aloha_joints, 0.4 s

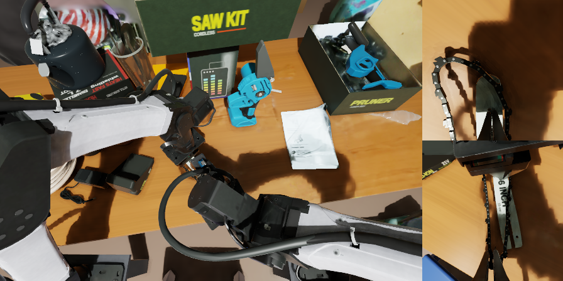R joints 65 87 43 -13 18 24, 191 4 67, 49 36 -80, 60 -80 1, 4. L joints -37 116 78 -47 -1 -82, 313 71 18, 9 -3 -100, 71 -70 9, 0. Camera 62 -3 556, 49 1 -87, 1 -100 -1
[-0.647, 2.030, 1.364, -0.821, -0.022, -1.429, 0.00, 1.141, 1.527, 0.759, -0.231, 0.306, 0.413, 0.04]

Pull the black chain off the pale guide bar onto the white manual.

[-0.636, 2.002, 1.632, -1.221, -0.031, -1.405, 0.00, 1.120, 1.480, 0.850, -0.411, 0.282, 0.417, 0.00]
